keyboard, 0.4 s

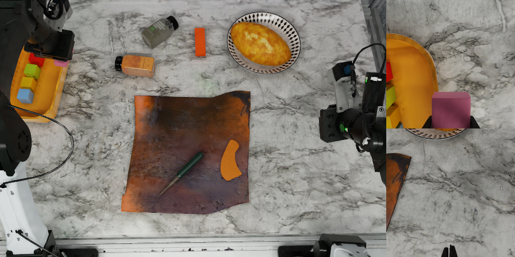R 298 684 295, -10 83 54, 98 0 19, 0. L -313 755 486, 4 97 24, 98 1 -18, 29. Camera 863, 1 93 36, 100 -2 0

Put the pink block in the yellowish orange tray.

L> a47 f47 w31 i4 q5 j1 x29
